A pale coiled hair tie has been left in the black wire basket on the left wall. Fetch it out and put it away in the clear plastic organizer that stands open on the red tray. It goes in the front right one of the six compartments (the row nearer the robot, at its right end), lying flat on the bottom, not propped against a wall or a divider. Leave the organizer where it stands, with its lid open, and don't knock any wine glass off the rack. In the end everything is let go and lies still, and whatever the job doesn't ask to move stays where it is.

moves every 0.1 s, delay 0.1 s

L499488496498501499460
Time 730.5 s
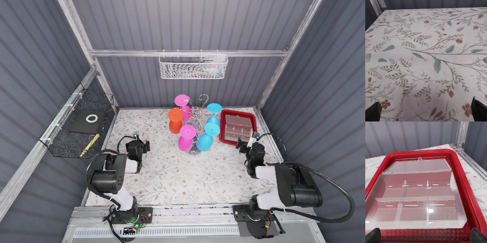C550 R598699378519533593597506478092 L427708382480543588598509518092

L498476492495501497460
L497452486492502496460
L495433485491503494460
L494429483488503493460
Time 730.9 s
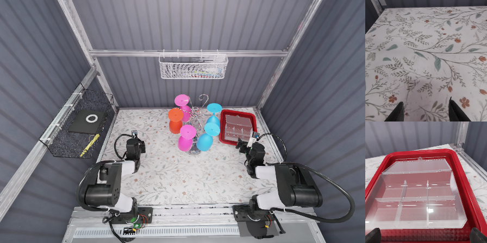C550 R598699378519533593597506478092 L426695380482546587598507516024

L495439478482504493476
L497452475478504493494
L498455473477503493500
L498451475479503494500
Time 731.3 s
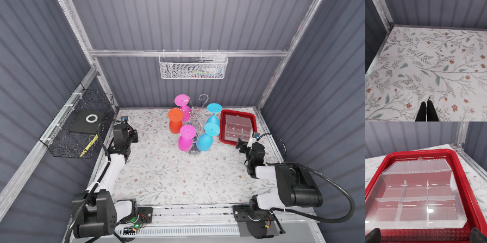C550 R598699378519533593597506478092 L423671378487555583599502514000

L497444477482502495500
L495443482484501496500
L494447486484501497500
L490449487485500498500
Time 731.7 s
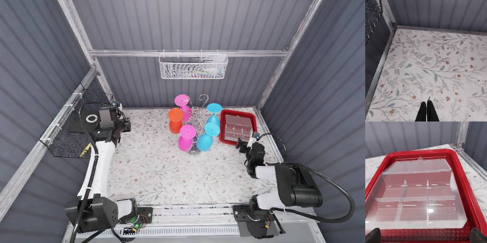C550 R598699378519533593597506478092 L422649377489562578599500514000

L486448488486500499500
L474452487487499500500
L465457487488499501500
L460478486489499503500
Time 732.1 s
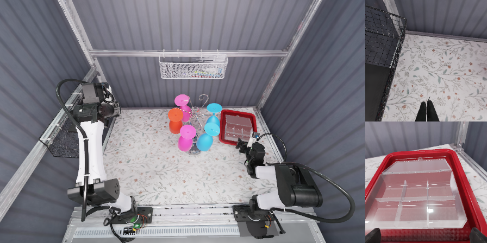C550 R598699378519533593597506478092 L414627379487566574599501517000

L462496485491501503500
L465508485491502503500
L477504490495504503500
L476504497497504505500
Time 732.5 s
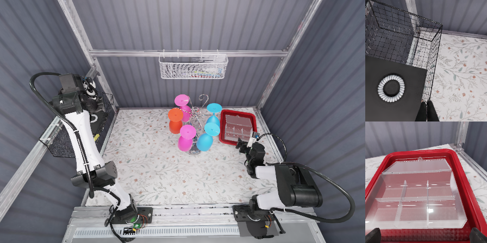C550 R598699378519533593597506478092 L399624377482571568598505521000

L474508500496504505500
L467510502496502506500
L470510503497501505500
L479512503495502505500
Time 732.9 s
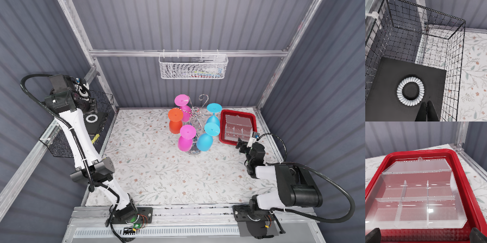C550 R598699378519533593597506478092 L388628377479574564597510521000

L486509503496502505500
L487510505496502505500
L486510503496501505500
L485509502496500505500
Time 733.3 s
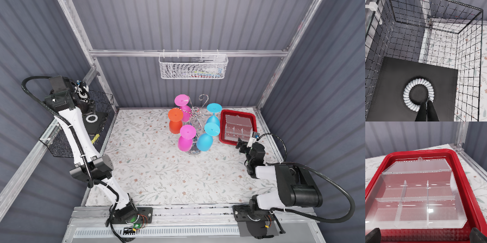C550 R598699378519533593597506478092 L386632378478576561597513518000

L486508502496499504500
L486508503497499504500
L487506502497499504500
L488503500498499504500
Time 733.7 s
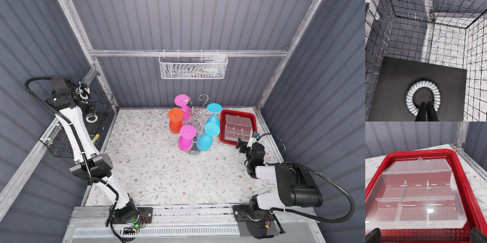C550 R598699378519533593597506478092 L384635379477578558597515517000

L488503500498499504500
L490501500499499503500
L492499500500499503500
L493497499
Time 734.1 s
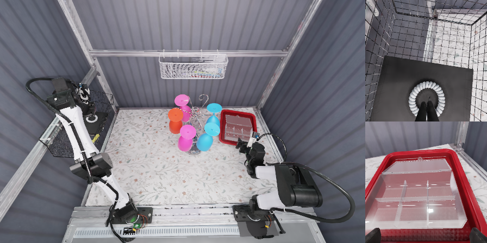C550 R598699378519533593597506478092 L382637380476579556597517517000

L493496499
L494496499
L494496499
L495496499
L496497500
L498497500
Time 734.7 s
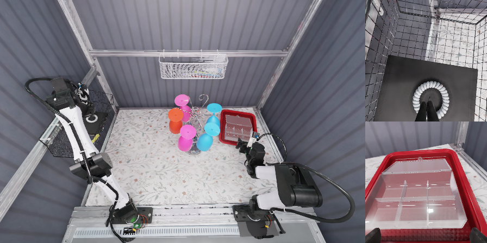C550 R598699378519533593597506478092 L381637379475579556597518518000

L500498500
L500498500
hold
hold
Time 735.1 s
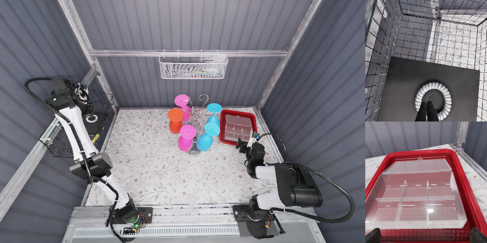C550 R598699378519533593597506478092 L380636379474578556596519518000

L503505500499501500500
L504510500497502499500
L504518500495502499500
L505516500495502499500
L505514499496502500500
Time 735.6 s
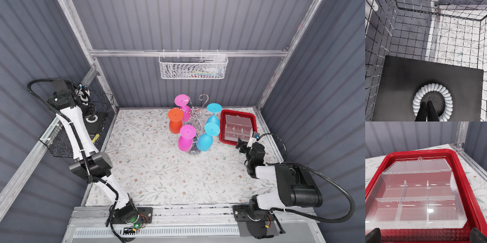C550 R598699378519533593597506478092 L380642380476582553597518516000

L504508498497501500500
L504507498497501500500
L504504497498500501500
L504504497
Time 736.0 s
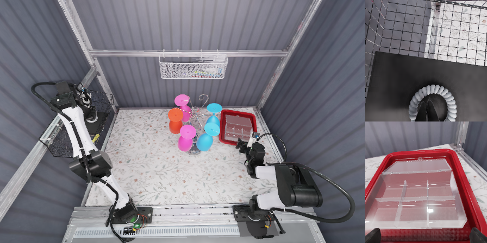C550 R598699378519533593597506478092 L379645380476583550597519516000

L504506497497500500500
L505503496
L504506496497500499500
L505507496496500499500
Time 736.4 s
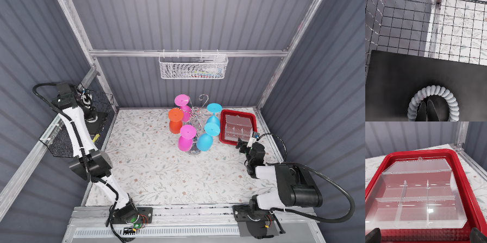C550 R598699378519533593597506478092 L379646380476584549597519516000

L505507496496500499500
L505507496496500499500
L505507496496500499500
L505507496496500499500
L505507496496500499500
L505507496496501499500
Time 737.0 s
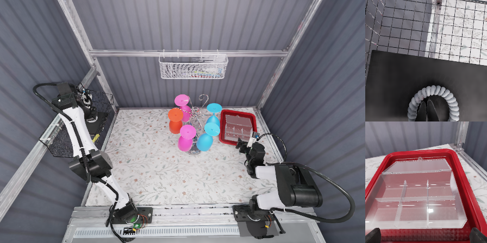C550 R598699378519533593597506478092 L379646380475584549597520516000

L505507496497501498500
L505506496497501498500
L504506496497501498500
L504506496497501498500
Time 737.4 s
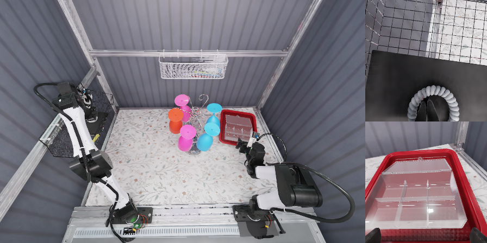C550 R598699378519533593597506478092 L379646380474584549597521516000

L504506496497500498500
L503506496497500498500
L503506496497500498500
L502506496498500498500
L502506496498500498500
L502505497498500498500
L501504498
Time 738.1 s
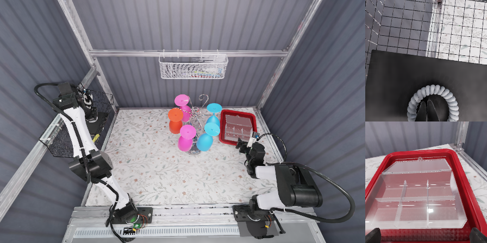C550 R598699378519533593597506478092 L379646380474583549597521515000

L501504498
L501504498
L501504499
L501504499
L501504499
L501504499
L501504499
L501504499
L501504499
L501504499
L502506499
L505508499
L505509498
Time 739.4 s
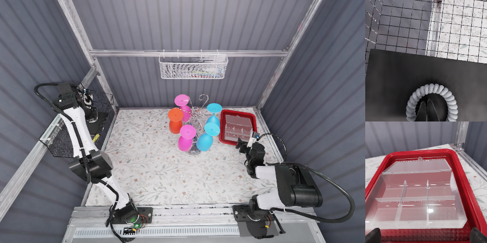C550 R598699378519533593597506478092 L380647379474583549597521515000

L504508498
L503508499497500498500
L502508499497499498500
L502508499497499498500
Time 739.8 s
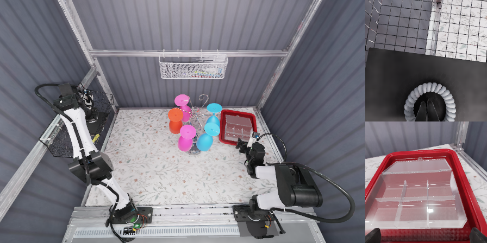C550 R598699378519533593597506478092 L380647379474583549597521515000

L502508500497499498500
L502508500497499498500
L502508500497499498500
L501508500
L500507500
L500507501
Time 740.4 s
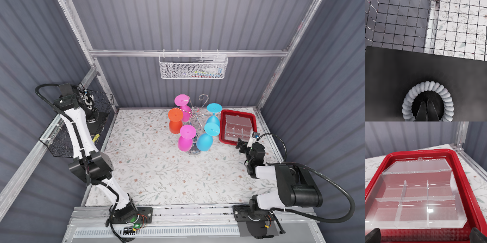C550 R598699378519533593597506478092 L381647379475584549597520515000

L500507501
L500507501
L500507501
L500507501
L500506501498500499507
L500504501
L500505501498500499528
L500505501499500499528
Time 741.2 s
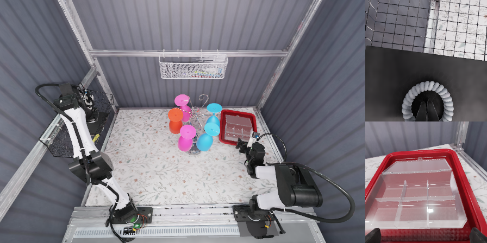C550 R598699378519533593597506478092 L382647379477584548597518514011

L496504501499499501516
L497505500499499500506
L497505500499499500505
L497505500499499500505
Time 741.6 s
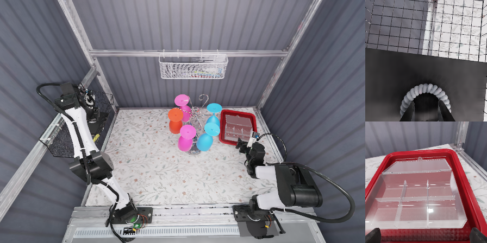C550 R598699378519533593597506478092 L382647379476584549597520514022

L497505500499499500505
L497505500499499500505
L496505500499499500505
L496505500499499500505
L497505500499499500505
L497505500499499500505
L497505500499499500505
L497505500499499500505
L497505500499499500505
L497505500499499500505
L496505500499499500505
L496505500499499500505
L497505500499499500505
L498500500499500500505
L499495499500501500505
L500485498502503500505
L502476497505506501505
L504467495508507502505
L502459496513508503505
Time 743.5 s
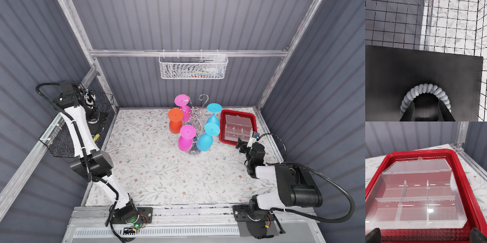C550 R598699378519533593597506478092 L384647376481588544598516510022

L498459503515506505505
L493460510517504507505
L492464515517503509505
L490466517516503509505
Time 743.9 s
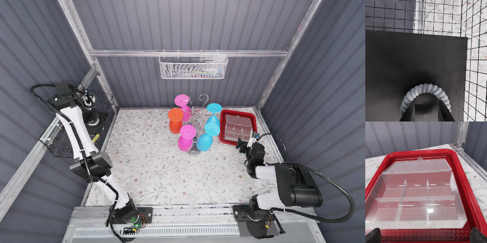C550 R598699378519533593597506478092 L387645373486589544599512507022

L488466518517502510505
L488465518517502510505
L488467517516501509505
L489469516515501509505
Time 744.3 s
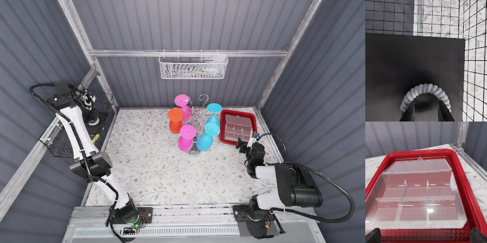C550 R598699378519533593597506478092 L386644373486588545599513506022

L490473514514501508505
L492481512510500506505
L494486509508500505505
L496490507506500504505
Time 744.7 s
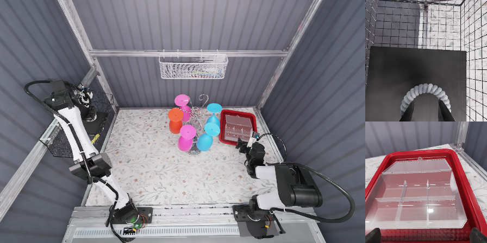C550 R598699378519533593597506478092 L385639376483583553598517506022

L497493505504500502505
L498497503502500501505
L499500502500500500505
L499501501500500500505
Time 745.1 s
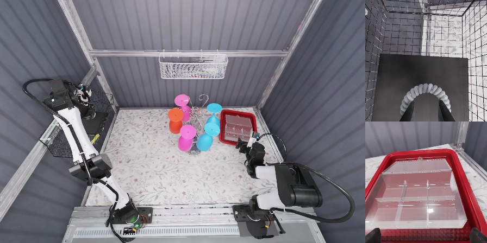C550 R598699378519533593597506478092 L384636377481580557598519507022

L499501501499500500505
L500502501499500500505
L500503500499500500505
L500508500497500499505
